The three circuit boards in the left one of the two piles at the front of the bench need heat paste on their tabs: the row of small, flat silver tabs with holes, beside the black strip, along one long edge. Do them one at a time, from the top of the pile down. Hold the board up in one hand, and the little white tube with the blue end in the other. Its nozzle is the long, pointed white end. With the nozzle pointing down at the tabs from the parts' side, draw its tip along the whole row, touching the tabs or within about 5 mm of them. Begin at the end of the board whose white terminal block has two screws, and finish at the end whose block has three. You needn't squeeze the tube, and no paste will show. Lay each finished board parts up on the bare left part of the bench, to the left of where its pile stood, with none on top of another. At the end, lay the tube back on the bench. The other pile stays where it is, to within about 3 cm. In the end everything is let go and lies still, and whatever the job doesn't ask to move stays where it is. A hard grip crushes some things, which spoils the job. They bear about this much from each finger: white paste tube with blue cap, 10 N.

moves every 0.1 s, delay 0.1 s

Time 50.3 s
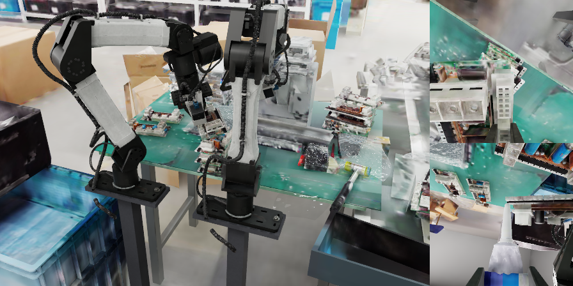C530 R505608513433571521486517402037 L490627490520598505404521482010

R496502499 L506500496500504498490
R496502499 L506498496500504497490
R496501499 L505498496500503497490
R496501499 L505498497500503497490
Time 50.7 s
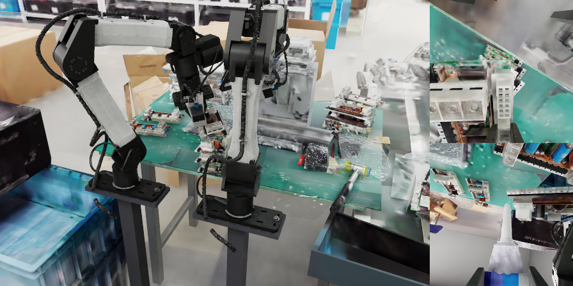C530 R505608513433571521487516402037 L490628490519598504403519484010

R497501499 L504498497500502497490
R498501499 L503498497
L502498498
L501498499
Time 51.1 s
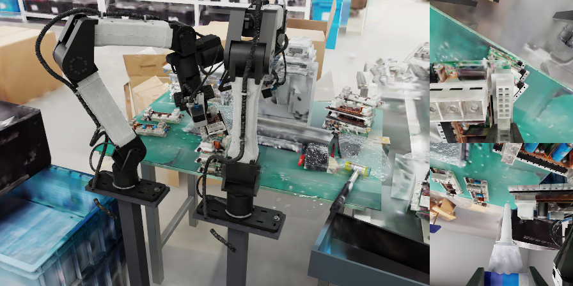C530 R504608513432571520488516402037 L491628490520598503403520486010

L500498500
L499498500
L499498500
hold
hold
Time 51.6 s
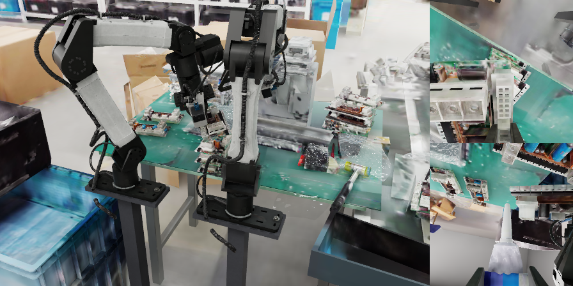C530 R504608513432571520489516402037 L491627489521598503403522486010

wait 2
R498504502 L499500502499499500490
R496508504 L498500504498498500490
R495510506 L498500504
R497509509 L497500505498498500490
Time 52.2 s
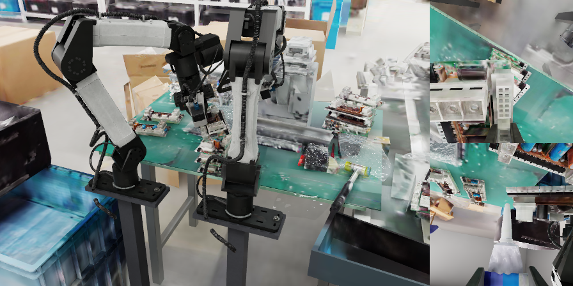C530 R502609512432571517490515402037 L491627489522598503404522486010

R500506510 L498500503
R501504510502503499500 L498500503
R502502509502503499500 L499500502
R502501508502502499500 L499500502
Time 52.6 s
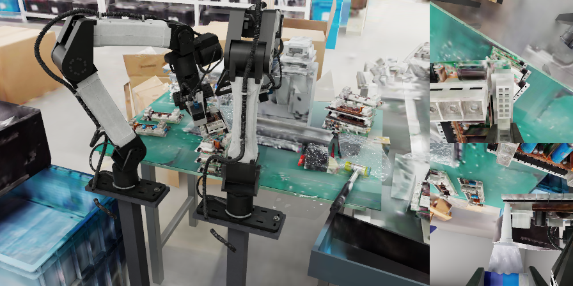C530 R501611513431571517490514401037 L491627490523597502404523485010

R502500507
R502500506
R502500507
R502500506
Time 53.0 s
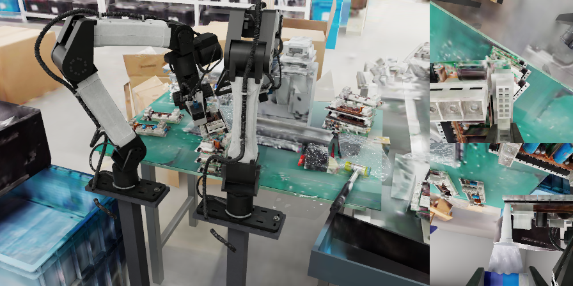C530 R501611514432571518490515402037 L491627490523597502404523484010

R502500504
R501500502
hold
hold
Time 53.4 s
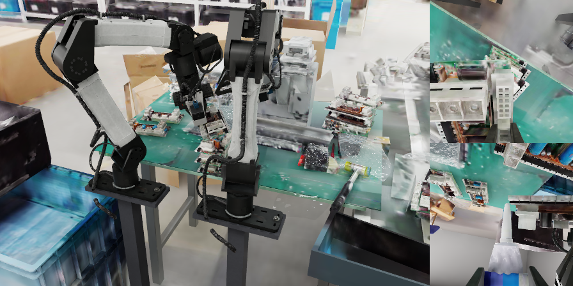C530 R502612515432571519489516402037 L491628491522597502404522484010

hold
L501498500
L500498500
hold
hold
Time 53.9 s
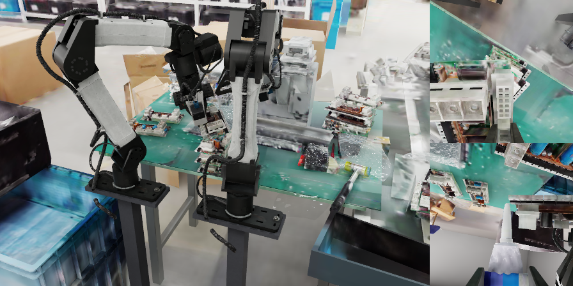C530 R502612515432571519489516402037 L491627491522597502404522484010

hold
R499500499 L498499502500498500490
R497500499 L497499504500497501490
R495500499500498500500 L495499508500494501490
R493500498 L493500511500493500490
R491499498500497500500 L490501515500490501490
R489499497500496500500 L488502516500489501490
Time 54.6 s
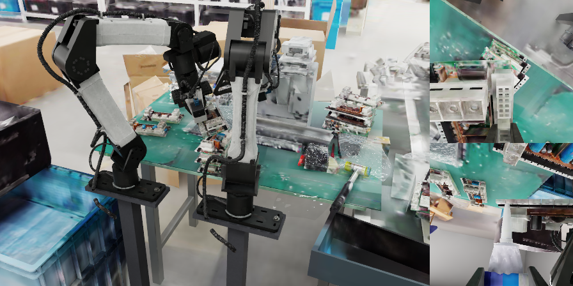C530 R500612515432571518491516402037 L490627494523597503405523479010

R488499496500496500500 L487502517500489501490
R489499496500496500500 L486502517500488501490
R490499496500496500500 L485502517500488501490
R490499496500496500500 L485502516500488501490
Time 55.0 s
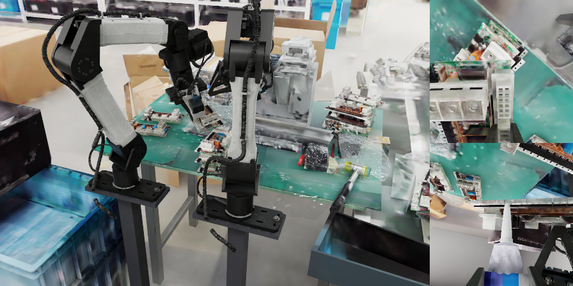C530 R496612514431571514496516401037 L485627499522597506408523467010

R491500496500496500500 L485502516500488501490
R491500497500497500500 L485502515500488501490
R493499497499497500500 L484502515500488501490
R493499497 L483501515500488501490
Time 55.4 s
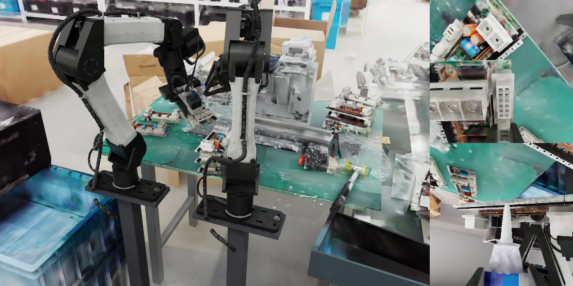C530 R493612513431571512500516401037 L481627504521597508413522457010

R494499497500498500500 L482501514500488501490
R495499497500498500500 L482501513500488501490
R496499497 L483501512500489501490
R496499498500498500500 L484502511500489501490
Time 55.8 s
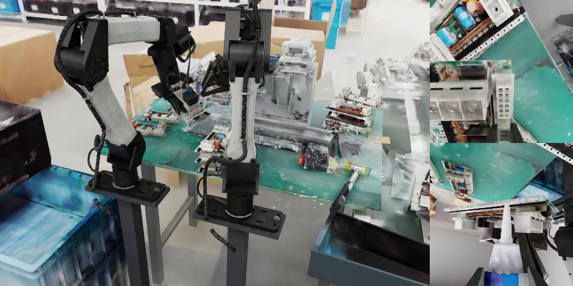C530 R491612513430571510503516401037 L475627509520597511420522444010

R497499498 L486501509500491501490
R498499498 L488501508500492501490
L491501505500494501490
L494501504500496501490
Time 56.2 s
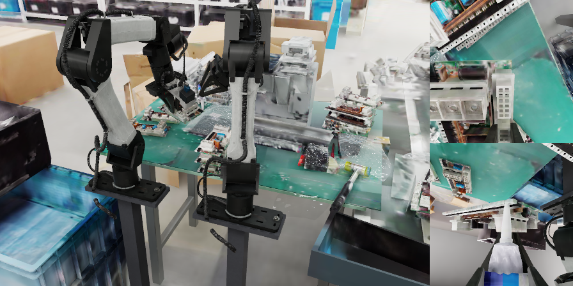C530 R490612512430571509504516401037 L471627512519597512425522437010

L496501502
L497501502
L498501501
L498501501
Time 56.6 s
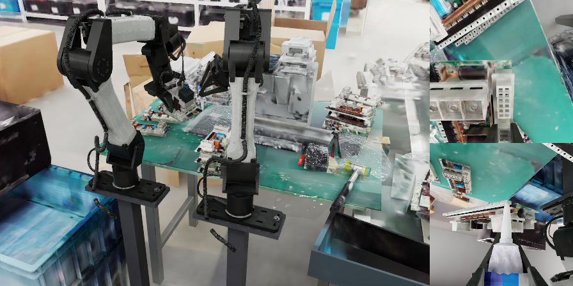C530 R490612512430571509504516401037 L470627512518598513427522436010

L499501501
L499501501
L499501501
L499501501
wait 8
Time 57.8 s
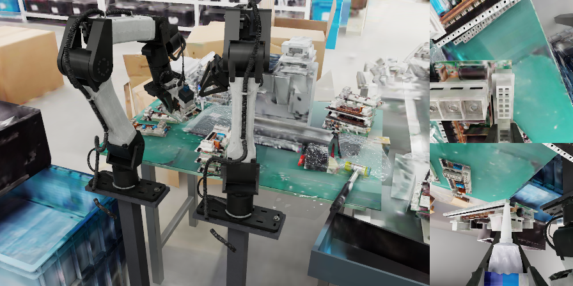C530 R490612512430571509504516401037 L469627513517598513427522435010

hold
hold
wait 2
R506493502500502500500 L498502501500499500490
R512487504501504500500 L495504503499497500490
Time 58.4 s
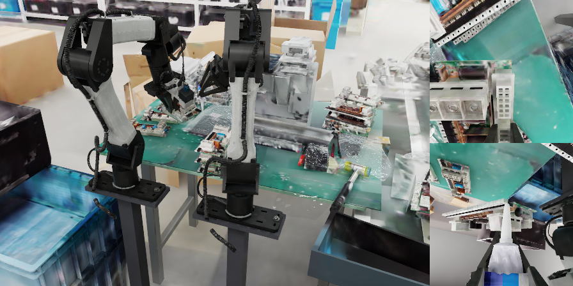C530 R490612512430571508504515401037 L469627513517598513427522435010

R529489505515502495500 L489509506498493501490
R544496505529499490500 L483514510497489502490
R554514503541491481500 L476520513496485504490
R557528505550482473500 L470526515495482505490
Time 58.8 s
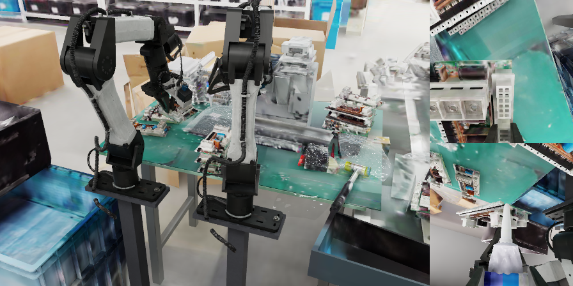C530 R498610511433572518503527404037 L466628515515598512432519429010

R557539509552475464500 L464532514494479505490
R560543512554472457500 L461534512494478505490
R562541511552470450500 L460534509494478505490
R564537509551470445500 L461534507494479505490
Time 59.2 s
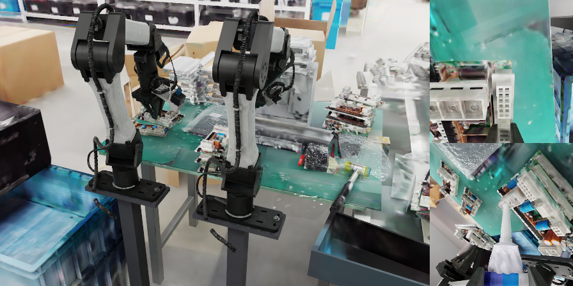C530 R513623506449577537531557424037 L455637520508599508449511415010

R564534506546469440500 L463533503494481505490
R564532503542470436500 L465533499494482504490
R563531500535471433500 L469533495495484504490
R562530499530473432500 L472533494495485503490
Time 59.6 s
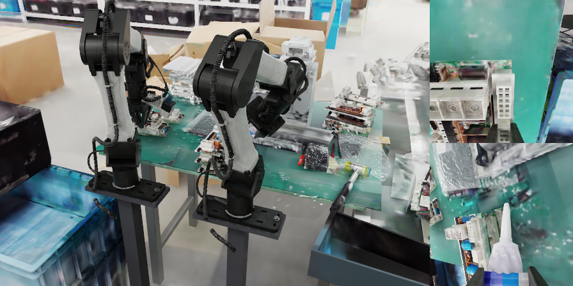C530 R527639500473579556574554459037 L444645522503600504468504405010

R553537499522476441500 L480532493496489503490
R546544500515480450500 L486531494497493502490
R535534507511486463500 L493526494498496501490
R528522513511491473500 L496522494
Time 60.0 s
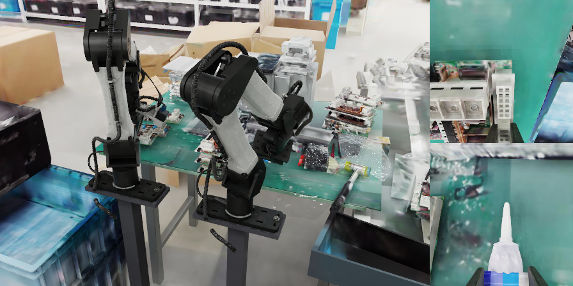C530 R536655493493578562596523482037 L438653521501600501479501402010

R526503519513495479500 L497517495
R524499518512498483500 L497514494
R517498511509500488500 L498511492
R513498507506501492500 L498509491
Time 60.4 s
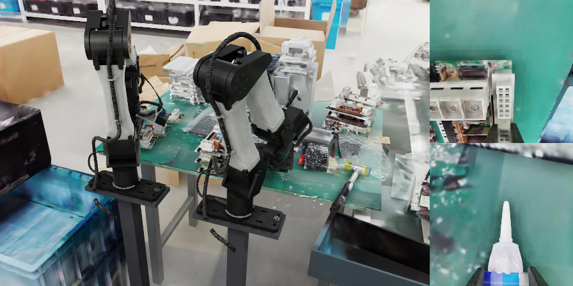C530 R540663495500575566599507492037 L437657522500600502480502402010

R511497505505501494500 L498509490497499501490
R510497504504501495500 L498508489497499501490
R510497504504501495500 L498508489497500500490
R509497504504501495500 L499506490497500500490
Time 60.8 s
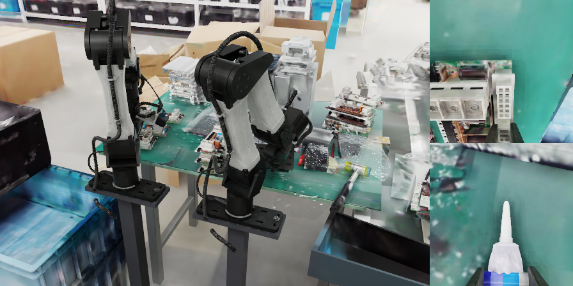C530 R541663495502574567600505492037 L437658522500600502480502402010

R508497505504501495523 L499503494498500500514
R506497504503501496523 L499503495498500500513
R505497503502501497513 L499502495498500500512
R504497503 L500501497
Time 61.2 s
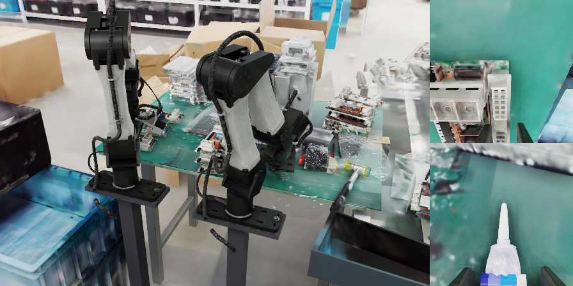C530 R542663495504573568600502491059 L437659520500600501481501402022

R503497503 L501500498
R502498502 L501500498
R501498501 L501500498
L501500498
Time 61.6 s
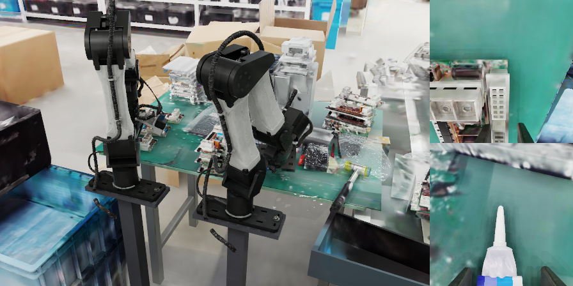C530 R543662496505572569600501491059 L437659520500600500481500402023

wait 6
R505484506503500498500 L501489502
R510469511505500496500 L500477505501501500500
R511454513505500496500 L500458511505501501500
R509446511503500497500 L499442515509501501500
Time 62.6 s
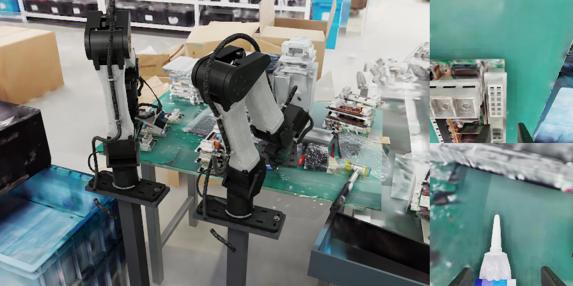C530 R545657498508569572600498491059 L437657520500600498481498402023

R500452501 L499437511510501501507
R491462491496500504500 L500440502507500501507
R486479486494500506500 L501457495
R486488486493500507500 L501469493
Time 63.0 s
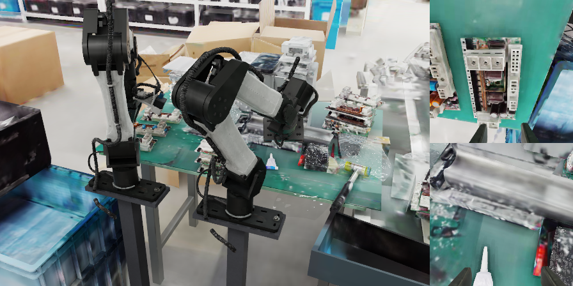C530 R548639501513563577599492490059 L436642523499600506481505402029

R486513487491500509500 L501493492497501500500
R487530487489500510500 L501510493495501500500
R490528490491500508500 L501511497
R491524491493500507500 L501509498
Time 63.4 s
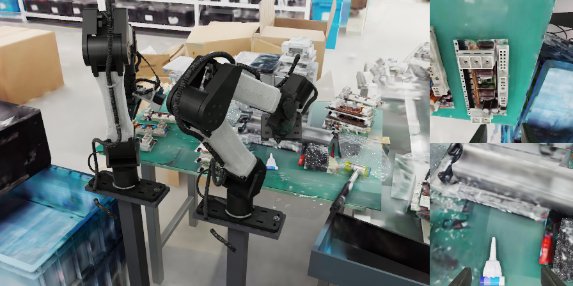C530 R545640498509568573600496491059 L437640520500600500481500402029

R493513494496500504500 L500503503
R495509496497500503500 L499499506503500500500
R495508496497500503500 L499499506503500500500
R495508496497500503500 L500499506503501500500
R495508496497500503500 L500499506503501500500
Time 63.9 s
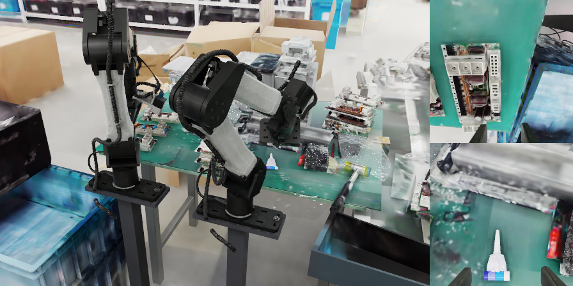C530 R544643497508570571600499491059 L437642519500600497481497402029

R496507497497500503500 L500499506
R497505497498500502500 L500499504
R498502498 L500499503
L500499502
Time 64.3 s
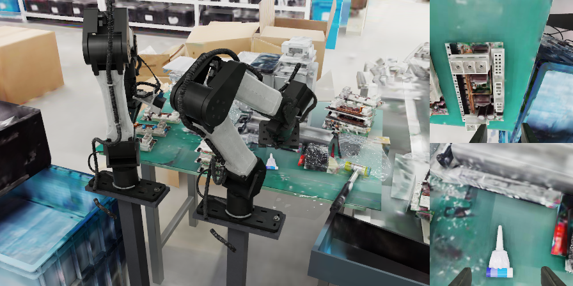C530 R544645496506572569600500491059 L437642520500600499481499402029

hold
hold
hold
hold
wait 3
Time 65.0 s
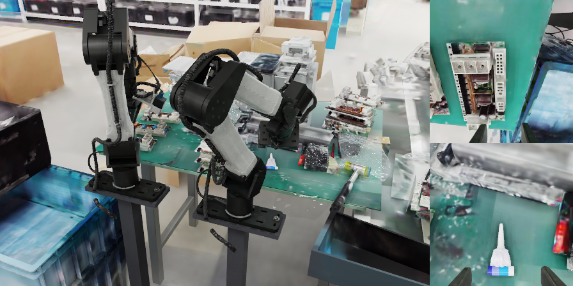C530 R543645496506572569600501491059 L437642520500600499481499402029

hold
hold
hold
hold
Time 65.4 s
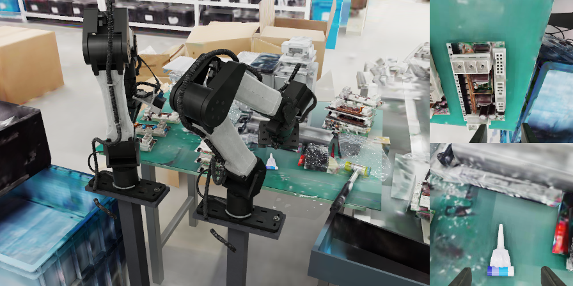C530 R543645496506572569600501491059 L437642520500600499481499402029

hold
hold
hold
hold
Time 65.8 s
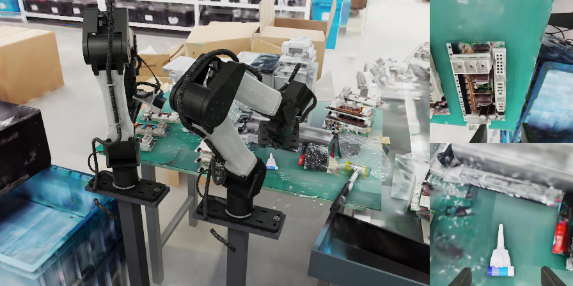C530 R543645496506572569600501491059 L437642520500600499481499402029

hold
hold
hold
hold
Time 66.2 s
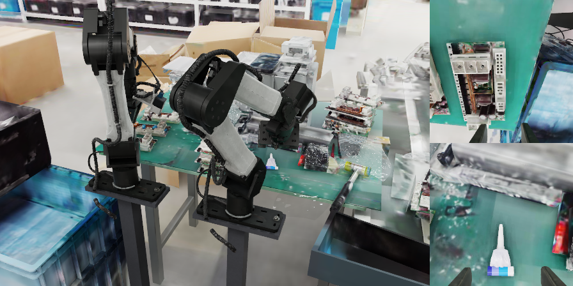C530 R543645496506572569600501491059 L437642520500600499481499402029

done
